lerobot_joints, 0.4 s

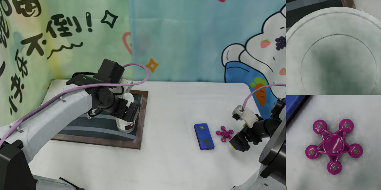R joints -35 95 57 -47 -27 -80, 283 -335 59, 32 33 -89, 72 -69 0, 94. L joints -22 77 62 -48 -1 -1, 298 115 157, 42 -16 -89, -35 -94 0, 94. Camera -118 -2 726, 65 5 -76, 7 -100 -1
{"right_j1.pos": -34.7, "right_j2.pos": 95.0, "right_j3.pos": 57.3, "right_j4.pos": -47.4, "right_j5.pos": -27.3, "right_j6.pos": -79.5, "right_grip.pos": 100, "left_j1.pos": -21.7, "left_j2.pos": 76.7, "left_j3.pos": 61.8, "left_j4.pos": -48.0, "left_j5.pos": -0.6, "left_j6.pos": -0.9, "left_grip.pos": 100}

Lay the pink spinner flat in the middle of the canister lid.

{"right_j1.pos": -34.7, "right_j2.pos": 95.0, "right_j3.pos": 57.3, "right_j4.pos": -47.4, "right_j5.pos": -27.3, "right_j6.pos": -79.5, "right_grip.pos": 100, "left_j1.pos": -16.7, "left_j2.pos": 73.4, "left_j3.pos": 68.3, "left_j4.pos": -49.8, "left_j5.pos": 0.5, "left_j6.pos": 0.3, "left_grip.pos": 100}
